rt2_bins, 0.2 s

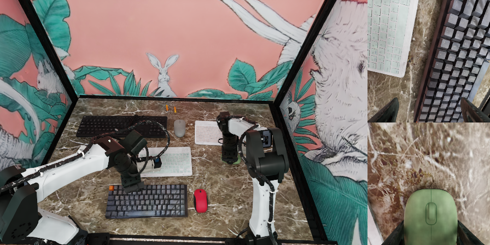R 375 -266 17, -2 -21 -98, -99 15 -1, 60. L 210 123 107, 6 -19 -98, -95 -32 1, 81. Camera -126 -44 869, 63 0 -77, 3 -100 2

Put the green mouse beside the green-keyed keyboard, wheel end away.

0 128 128 129 128 128 128 200 128 128 128 128 128 128 28
